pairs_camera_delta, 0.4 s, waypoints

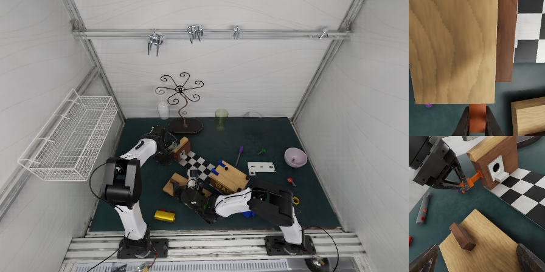R -98 231 874, -47 -32 82, 86 2 51, 94. L -190 136 961, 15 46 87, 79 48 -39, 16. Camera 887, 1 -65 -76

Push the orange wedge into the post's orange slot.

R: position x=+0 y=+0 z=+0 rotation rx=+0.0 ry=+0.1 rz=+0.0 grip=+1 | L: position x=+11 y=-10 z=+8 rotation rx=-0.2 ry=-0.3 rz=-0.6 grip=-16
